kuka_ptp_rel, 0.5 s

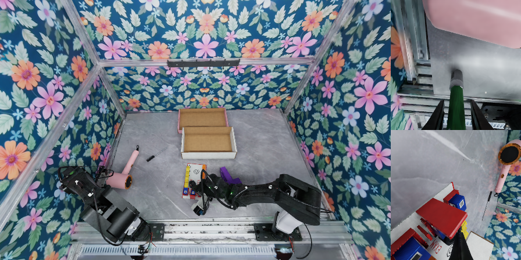R joints 62 94 37 22 -3 -93, 181 67 52, 30 73 -61, 22 57 79, 0. L joints 56 77 54 -67 2 51, 120 483 91, 0 0 -100, 9 -100 0, 32. Camera -107 50 910, 61 1 -79, 0 -100 -2

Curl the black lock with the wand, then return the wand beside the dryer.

L: PTP_REL {A1 -0.25, A2 0.35, A3 0.13, A4 0.07, A5 -0.26, A6 -0.23}
L: GRIP(22.4)
